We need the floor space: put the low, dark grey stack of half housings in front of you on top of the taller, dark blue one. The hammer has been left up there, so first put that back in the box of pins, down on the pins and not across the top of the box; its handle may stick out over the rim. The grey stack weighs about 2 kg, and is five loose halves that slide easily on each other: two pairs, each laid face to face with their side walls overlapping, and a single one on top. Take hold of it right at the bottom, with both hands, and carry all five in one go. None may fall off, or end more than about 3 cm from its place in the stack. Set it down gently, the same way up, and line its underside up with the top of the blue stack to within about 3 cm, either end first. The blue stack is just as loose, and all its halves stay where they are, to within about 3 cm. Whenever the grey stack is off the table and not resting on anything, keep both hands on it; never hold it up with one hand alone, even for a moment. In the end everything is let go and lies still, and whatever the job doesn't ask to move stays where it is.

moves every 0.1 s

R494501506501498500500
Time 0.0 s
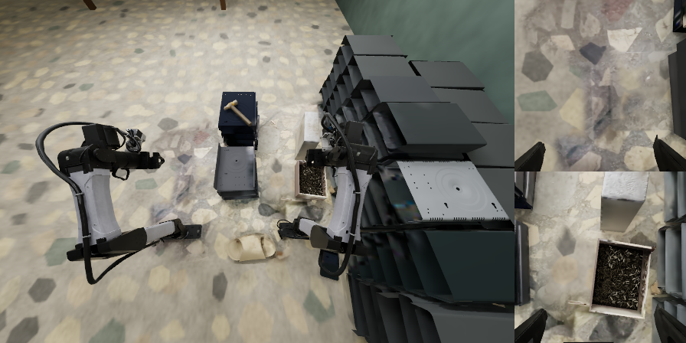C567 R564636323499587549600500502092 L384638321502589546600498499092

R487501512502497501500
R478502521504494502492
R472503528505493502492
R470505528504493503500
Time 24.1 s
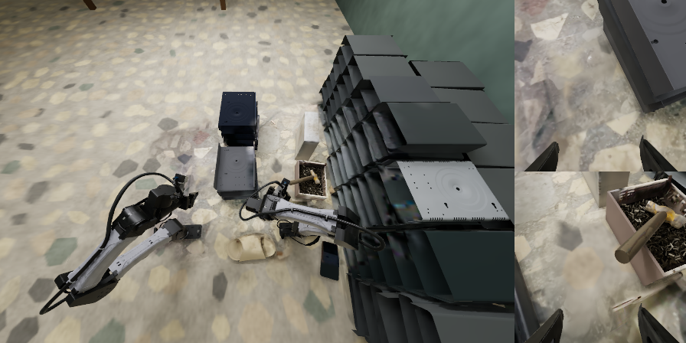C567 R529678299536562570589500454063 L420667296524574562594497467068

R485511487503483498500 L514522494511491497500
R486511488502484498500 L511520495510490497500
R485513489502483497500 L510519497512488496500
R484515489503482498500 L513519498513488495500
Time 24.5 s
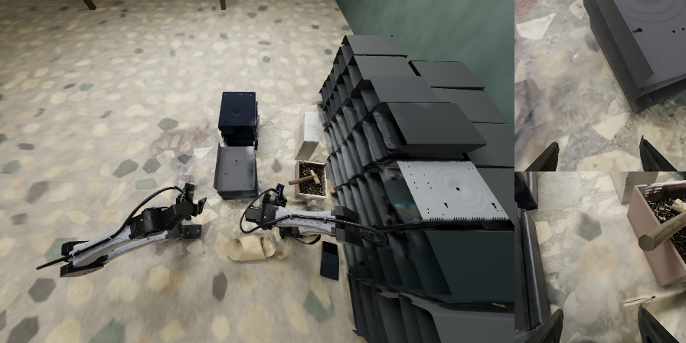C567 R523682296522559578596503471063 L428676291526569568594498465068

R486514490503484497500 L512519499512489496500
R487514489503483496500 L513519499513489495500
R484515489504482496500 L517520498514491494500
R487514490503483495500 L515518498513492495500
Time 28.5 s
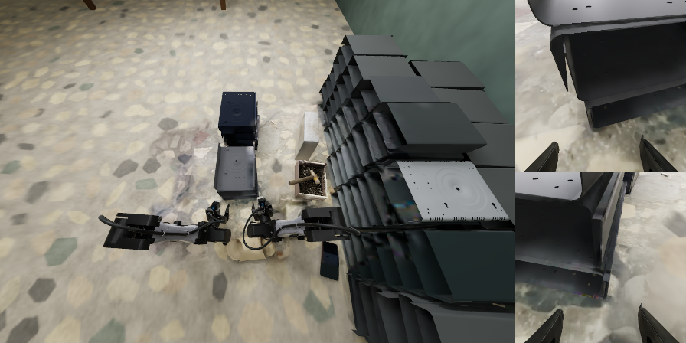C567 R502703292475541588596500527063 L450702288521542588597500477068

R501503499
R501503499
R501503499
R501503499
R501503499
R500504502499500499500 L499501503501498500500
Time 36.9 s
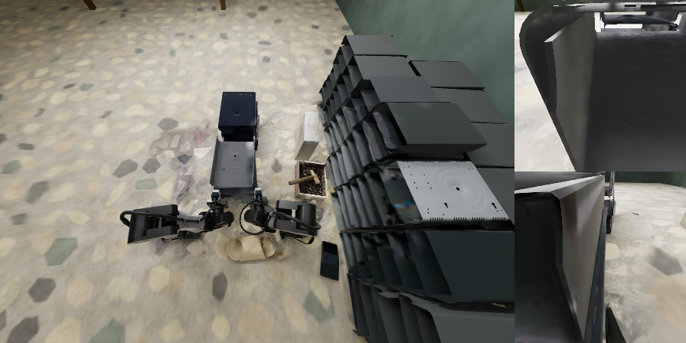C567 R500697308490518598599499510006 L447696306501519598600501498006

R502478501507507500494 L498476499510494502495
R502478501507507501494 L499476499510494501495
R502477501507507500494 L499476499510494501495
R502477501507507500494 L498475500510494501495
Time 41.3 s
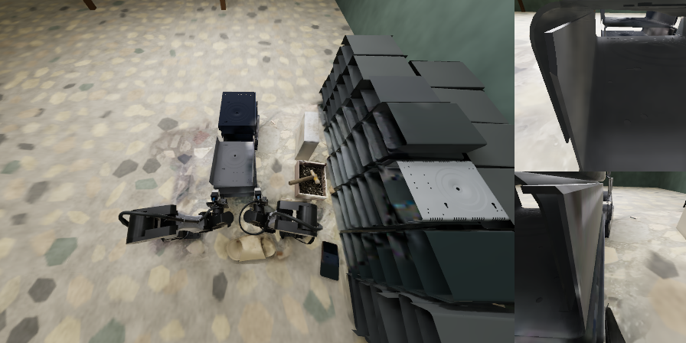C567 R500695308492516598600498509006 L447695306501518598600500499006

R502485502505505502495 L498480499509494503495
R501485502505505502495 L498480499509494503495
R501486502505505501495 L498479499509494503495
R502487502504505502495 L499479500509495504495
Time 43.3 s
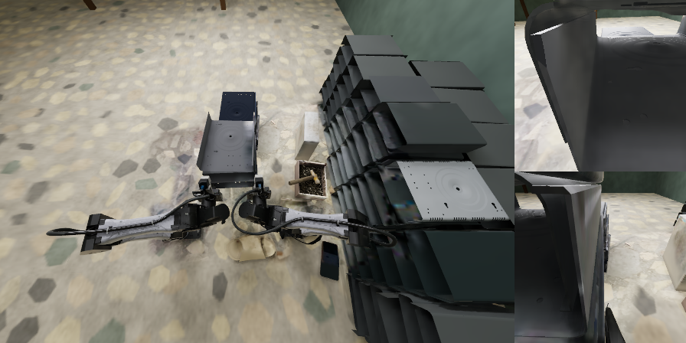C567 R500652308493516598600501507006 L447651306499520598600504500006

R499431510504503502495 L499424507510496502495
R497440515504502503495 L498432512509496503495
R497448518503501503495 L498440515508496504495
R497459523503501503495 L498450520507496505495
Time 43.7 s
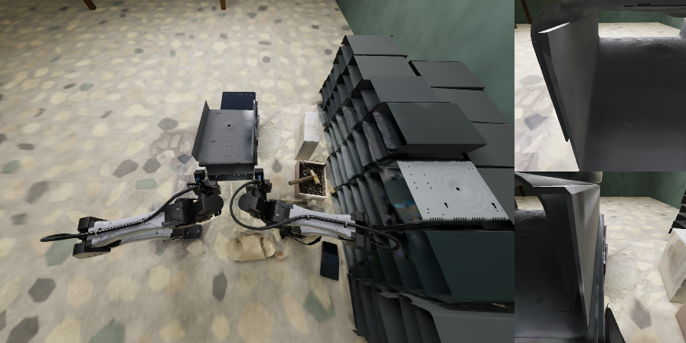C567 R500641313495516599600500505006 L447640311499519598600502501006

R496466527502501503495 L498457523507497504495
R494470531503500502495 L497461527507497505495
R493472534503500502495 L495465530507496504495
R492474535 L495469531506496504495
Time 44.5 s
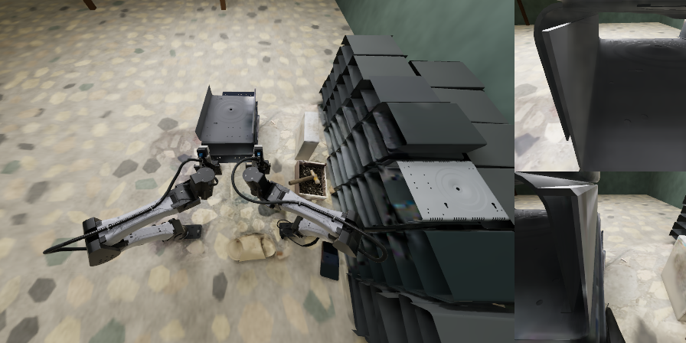C567 R500640333498518598600500502006 L447639332499519598600503500006

R492461535506498502495 L496454532509497503495
R494458524507498503495 L497451522510497504495
R495455521508498503495 L498448519510497504495
R496453520508499503495 L497446517511497504495
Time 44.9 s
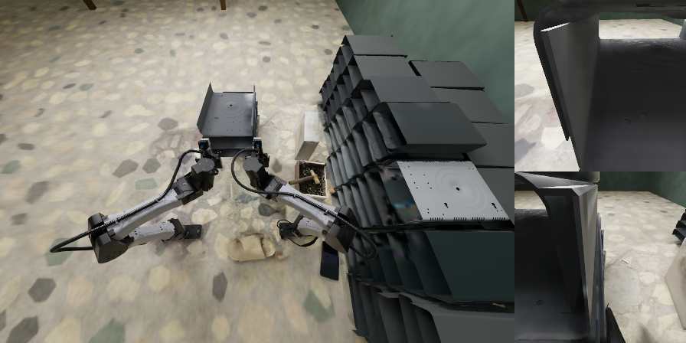C567 R499641341498520598600500502006 L446640340499521598600502500006

R496453520509498503495 L497445517511497504495
R496453518509499503495 L497446515512498504495
R497453515509499503495 L498446513512498503495
R497451514509499503495 L498445512512498503495
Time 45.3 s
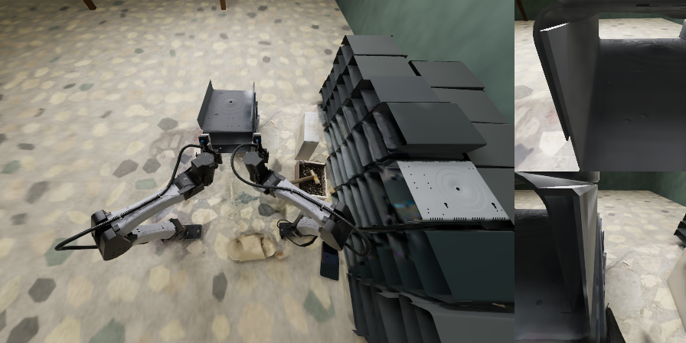C567 R499641346498521598600500502006 L446640345499522598600502500006

R498451512509499504495 L498444509512498504495
R498450511510499504495 L498443508512498504495
R498450511510499504495 L498443509513498503495
R498450511510499504495 L499443509513498503495
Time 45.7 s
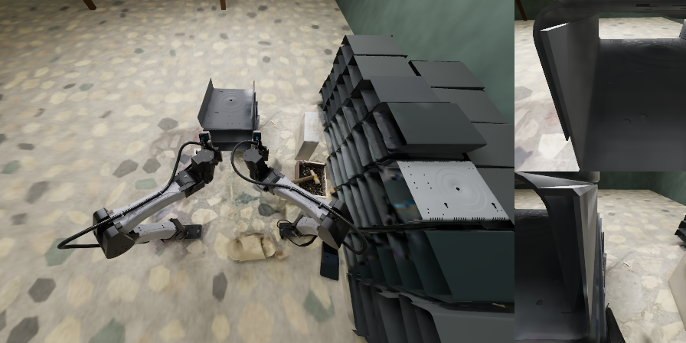C567 R498641348498521598600500502006 L446639347499523597600503500006

R498450510510499503495 L498444507513498503495
R498449509510499504495 L498443506513497503495
R498448507511499504495 L498442504513497504495
R498448506511499504495 L498441503513497504495
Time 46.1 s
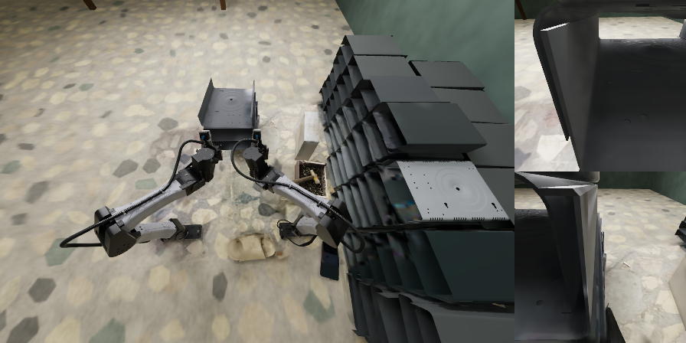C567 R499641350498522598600500502006 L446640349499523597600502500006

R498449504511499504495 L498442502513497504495
R497449504511499504495 L498442501513497503495
R498449504510499504495 L498443501513497503495
R498450504510499504495 L498443501513497503495
R497449504511499504495 L498443501513497503495
R497449504511499504495 L498443501513497503495
R498450504510499504495 L498443501513497503495
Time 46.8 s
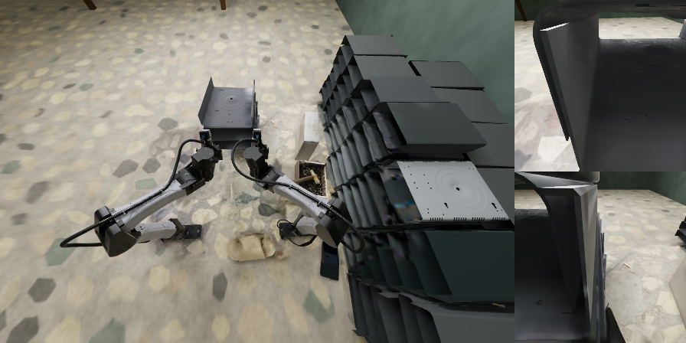C567 R499640350498521598600501502006 L446638349499522597600503500006

R497450503510499503495 L497446500512497503495
R497452503510499503495 L498449500512498502495
R498454503510499503495 L498450500512498502495
R498454503509499503495 L498451500511498502495
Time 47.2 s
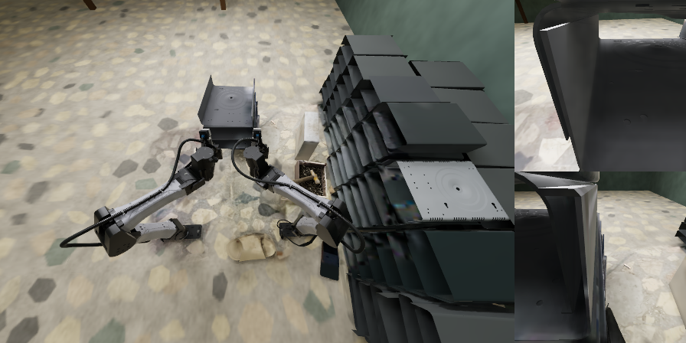C567 R499640351498520598600501502006 L446638349499522598600504500006

R497454503509499502495 L497451500511498502495
R497454502509498503495 L497451500511498502495
R497454503509499503495 L498451500511498502495
R497454503509499503495 L498451500511498502495
R497454503509498503495 L498451500511498502495
R497454502509498503495 L498451500511498502495
R497454502509499503495 L498451500511498502495
R497455502509498502495 L498454499511498502495
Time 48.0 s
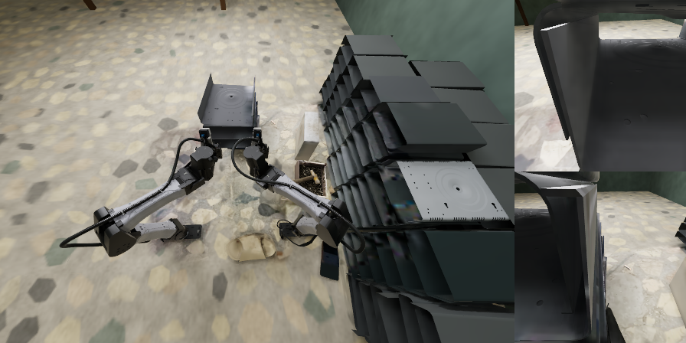C567 R499639351498520598600502502006 L446636349499521598600505500006

R497457502509498502495 L497457499510498501495
R497458502509498501495 L497459499510498501495
R497459502508498501495 L497459499510498501495
R497459502508498501495 L498459499509498501495
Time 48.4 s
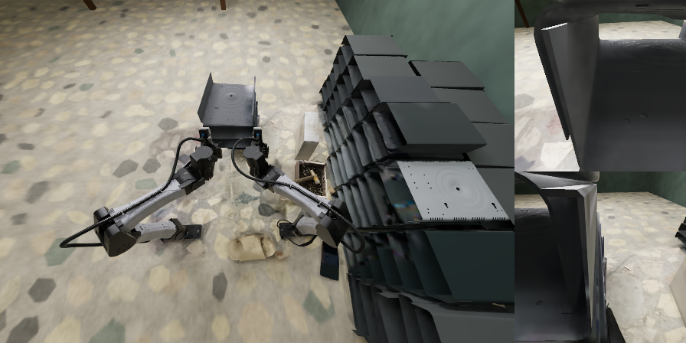C567 R499638351498519598600502501006 L446635350499520598600505500006

R497459501508498501495 L498460499509498500495
R497459501508498501495 L497460499509498500495
R497459501508498501495 L497460499509498500495
R497459501508498501495 L498460499509498500495
R497459502508498501495 L498460499509498500495
R497461501508498501495 L497461499509498500495
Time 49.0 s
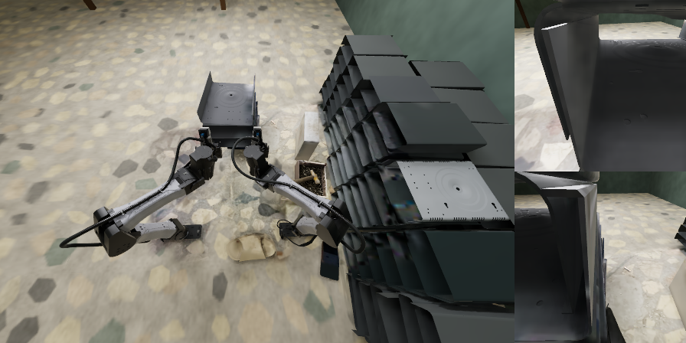C567 R499637351498519598600502502006 L446635350499519598600505500006

R497463501508498502495 L498462498509498501495
R497464501507498502495 L498463498508498501495
R497464501507498502495 L497463498508498501495
R497464501507498502495 L498463498508498501495
R497464501507498502495 L498463498508498501495
R497464501507498502495 L498463498508498501495
R497464501507498502495 L498463498508498501495
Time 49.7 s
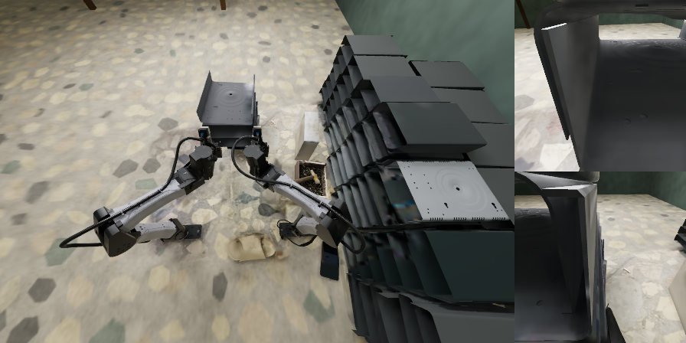C567 R499636351498518598600501502006 L446634350499518598600504501006

R497467500507498502495 L498464498508498501495
R497470499506499503495 L498467498508498502495
R497471499506499503495 L498468498507498502495
R497471499506499503495 L498468498507498502495
R497471499506499503495 L498468498507498502495
R497471499506499503495 L498468498507498502495
R498471499506499503495 L498468498507498502495
R497471499506499503495 L498468498507498502495
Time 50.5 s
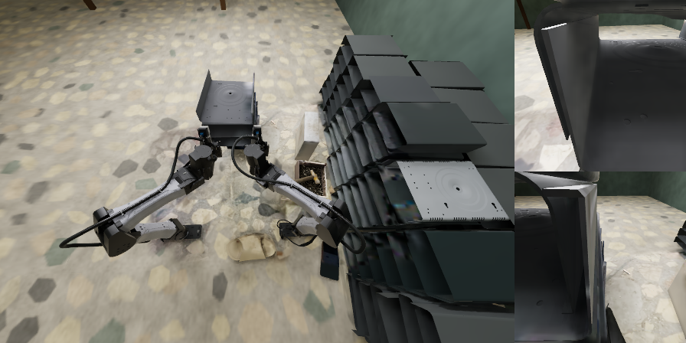C567 R499635351498518598600501502006 L446633350498518598600504501006

R497472499506499503495 L498468498507498502495
R497472499506499503495 L498470498507498502495
R497474499505499502495 L498472498506498501495
R497474499505498502495 L498473498506498501495
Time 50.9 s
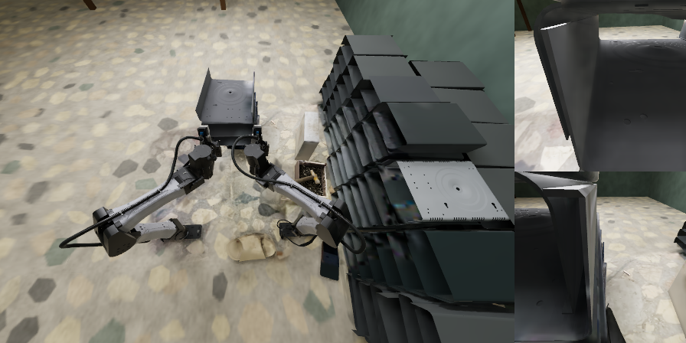C567 R499634352498517599600501502006 L446632350498517599600505501006

R497474499505499502495 L498473498506499501495
R497475499505499502495 L498473497506499501495
R498475499505499502495 L498474497506498501495
R497475499505498502495 L498474497506499501495
R497475499505498502495 L498474498506499501495
R497475499505499502495 L498474498506499501495
R497475499505499502495 L498474498506499501495
R497475499505499502495 L498474498506499501495
R497476499505499502495 L498474498506499501495
R497476499505498502495 L498474498506499501495
R497475501505499502495 L498474500506499501495
R497475503505499502495 L498474502506499501495
R497475507506499502495 L497474506507499501495
R497475512506499502495 L497474511507499501495
R496478518506499502495 L497476518507499501495
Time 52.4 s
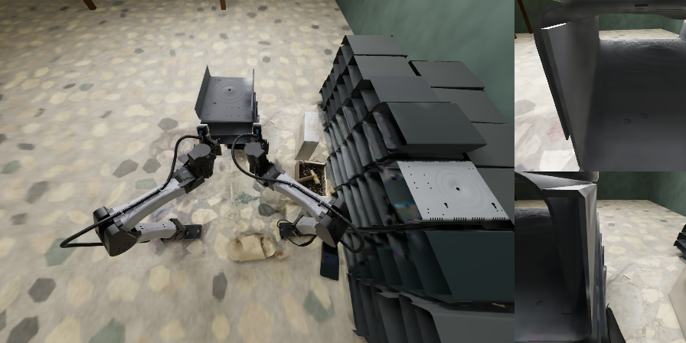C567 R498633353498515599600501502006 L446631351498515599600504501006

R496480522506499502495 L498479522507500501495
R496482526506499502495 L498481526507500501495
R496481528507499501495 L498480529507500501495
R496479530507499501495 L497479532508501501495
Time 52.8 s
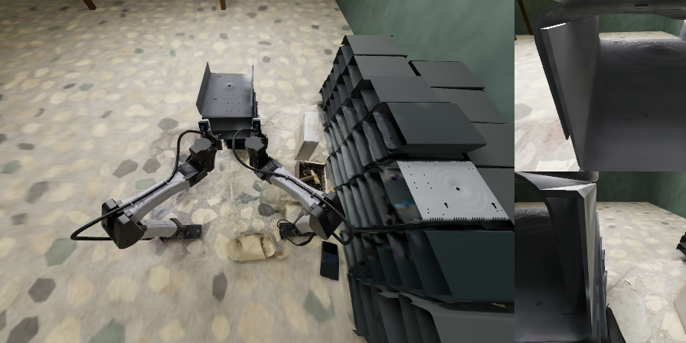C567 R498634362498513599600500502006 L445633360498513599600504502006

R496477531508500501495 L497477533508501501495
R496476531508500501495 L498475533508501501495
R496475531508500502495 L498474533509501501495
R497474531508500502495 L497473533509501501495
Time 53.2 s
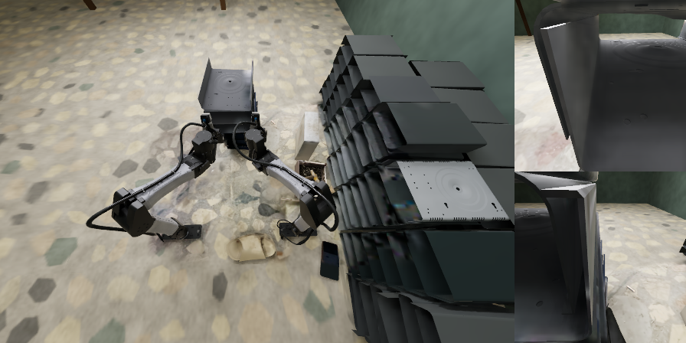C567 R497637373499512599600500501006 L444635371498512599600503501006

R497472531509500502495 L497472533509501501495
R497471530509500502495 L497469533509501501495
R498469530510500502495 L497467532510501501495
R498466527510500502495 L497465530511501501495
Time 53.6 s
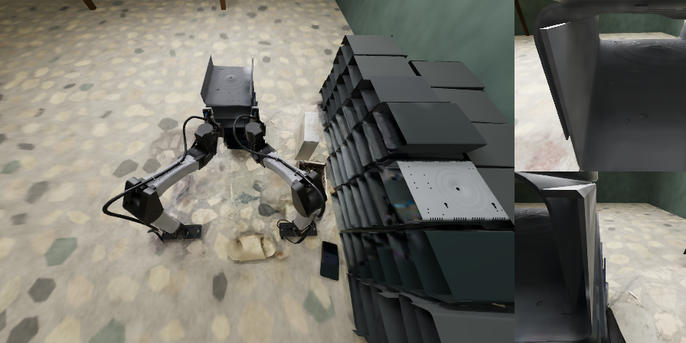C567 R496640384499512599600500501006 L444638382499512599600503501006

R497464526510500502495 L497463528511501501495
R498462522510500502495 L497462524511501501495
R498461519511500502495 L497460521511501501495
R499463514511500502495 L498462516511501501495
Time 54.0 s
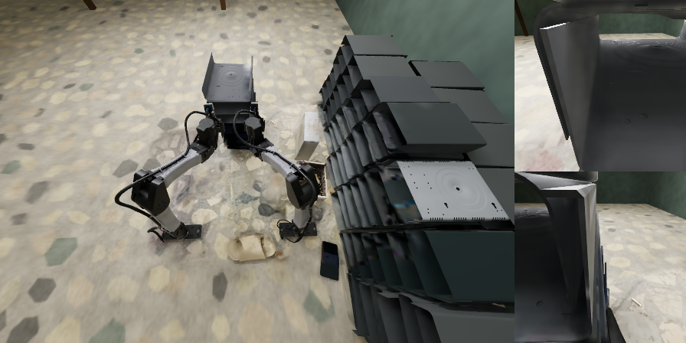C567 R496642392499512599600500501006 L443640391499512599600503501006

R499464511511500503495 L498462513511501501495
R499467507510500502495 L498466509510501501495
R499469505510500502495 L498468506510501501495
R499471502509500502495 L497470504510501501495
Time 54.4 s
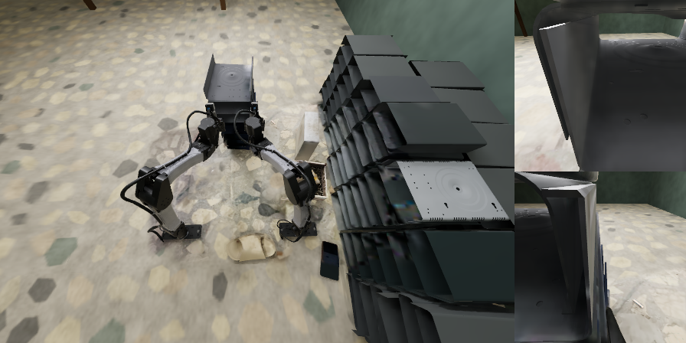C567 R496645395500511599600500500006 L443643394499512599600504500006

R499473500509499502495 L498472502510501501495
R499474498509499502495 L498474500509501500495
R499478498508499502495 L497477499509501501495
R499483497507499502495 L497482498508501501495
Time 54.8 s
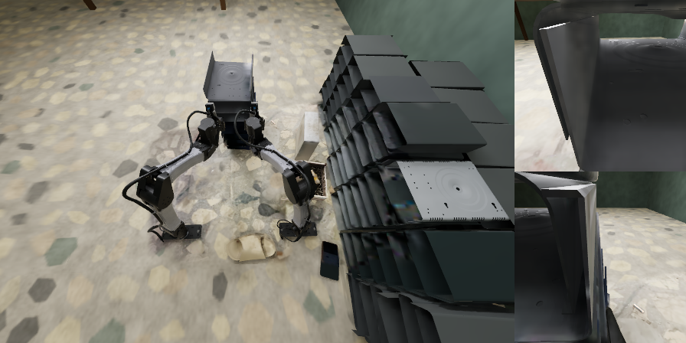C567 R496644396500508600600500500006 L443642395499509600600503500006

R499489497506499502495 L498488498507501501495
R499493496505499502495 L498492498505501501495
R499495496504499502495 L498493498504501501495
R499495496503499502495 L498493498504501501495
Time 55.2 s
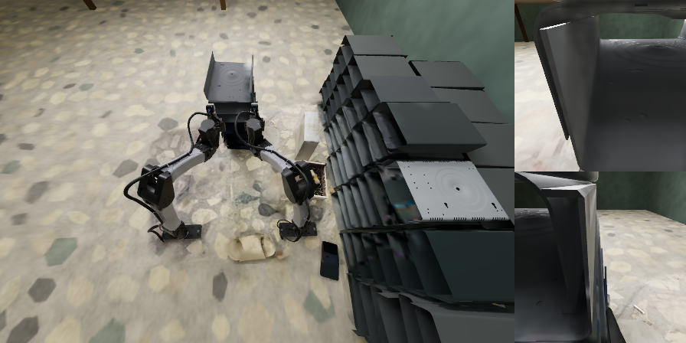C567 R496645396500507600600500500006 L443644395499507600600504500006

R499493497503499502495 L498493498504501500495
R498494497503499502495 L499494498503501500495
R498495497503498502495 L499496498503502500495
R498500497502498502495 L501500498501502500495
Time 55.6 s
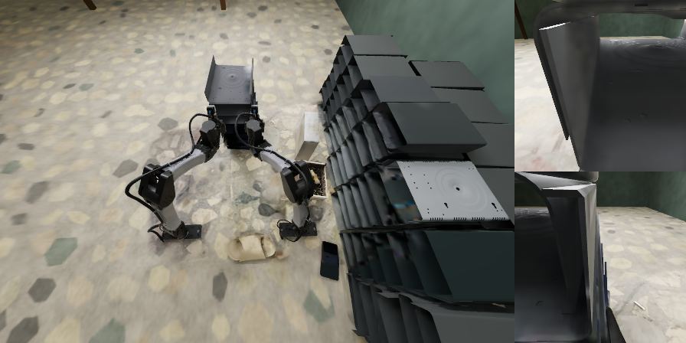C567 R496649396500509600600500500006 L443647395499509600600503500006

R497503498501498502495 L502505498500503500495
R496509498499498502495 L503510499498504499495
R496512499498497502495 L504516498497505499495
R496517499497497502495 L505520498496505499495
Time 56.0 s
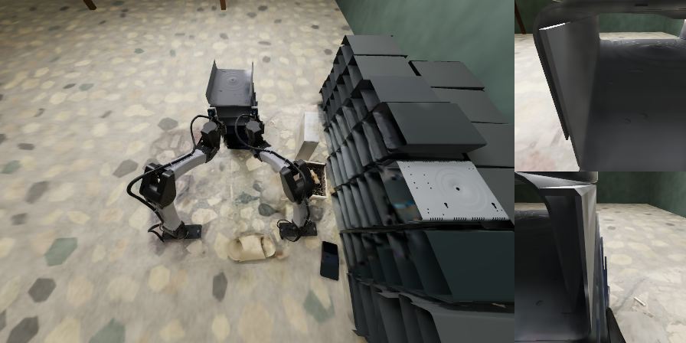C567 R496651396500511599600499500006 L443650395500512599600502500006

R496524499496497503495 L506527497494506499495
R495529499494497503495 L506532497493506499495
R496529499494497503495 L506532497493506499495
R496533499494496503495 L507536497492507499495
R496536499493496503495 L507540497491507499495
R496540499492496503495 L507543496490507498495
R496542499491496503495 L508546496490507498495
R495544499491496503495 L508548496489507498495
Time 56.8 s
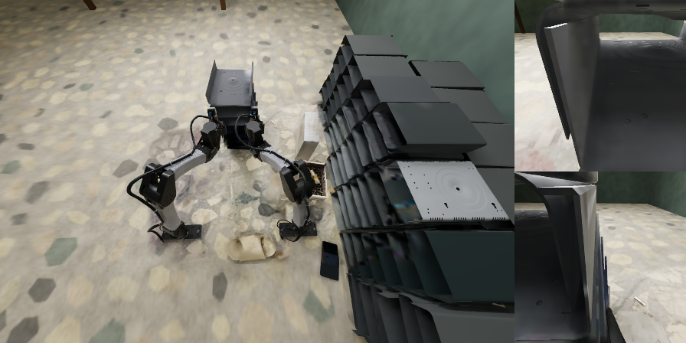C567 R496652396500511599600500500006 L443651395500512599600501500006

R495547499490496503495 L508551496488507499495
R496550499490496503495 L508554496488507499495
R495550499490496503495 L508554496488507499495
R495550499490496503495 L508554496488507499495
R496549499490496503495 L508554496488507499495
R495550499490496503495 L508554496487507499495
R495549499490496503495 L508554496487507499495
R496549499490496503495 L508553496488507499495
R495549499490496503495 L508553496488507499495
R495550499490496503495 L509554496488507499495
R495549499490496503495 L508554496488507499495
R495549499490496503495 L508553496488507499495
R495549499490496503495 L508554496487507499495
R495550499490496503495 L509554496488507499495
R495549499490496503495 L509553496488507499495
R496549499490496502495 L508554496488507499495
R495549499490496502495 L508554496488507499495
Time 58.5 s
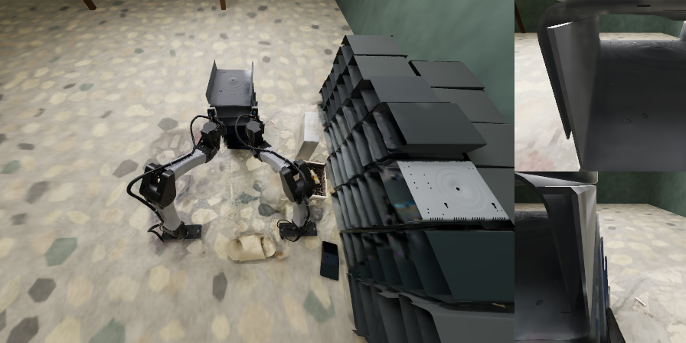C567 R496652396499511599600500501006 L443651395500512599600501500006

R495544497489495502536 L510551493486509497536
R495540495489494503536 L513549491485511496536
R495539495488494503522 L513549491485512495522
R495538494488493503500 L513548490485512494500
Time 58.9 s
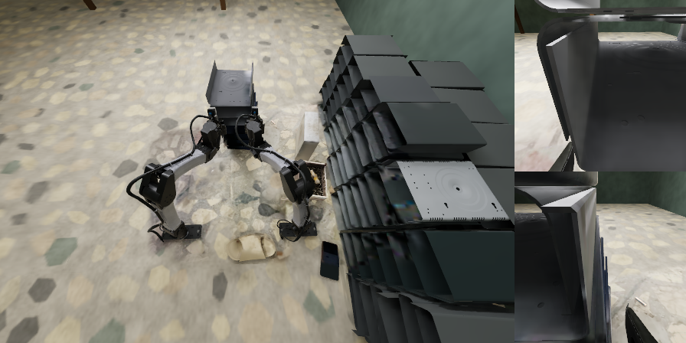C567 R496652396499511599600501501040 L444651395501512599600502499041

R495537494489493502500 L513548490485511494500
R495537495489494502500 L511547491486510494500
R495537490489494502500 L510546487486510494500
R495535485489494502500 L510546482486509494500
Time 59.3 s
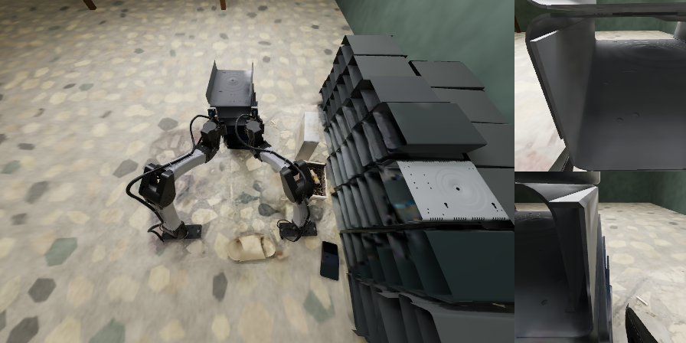C567 R495652396498511599600501502040 L444651395502513599600502497041

R496534477489495502500 L510544473486509495500
R497531470490496502500 L510542466487509495500
R496529464491496502500 L509539461487508494500
R497525462492496503500 L507536460488507494500
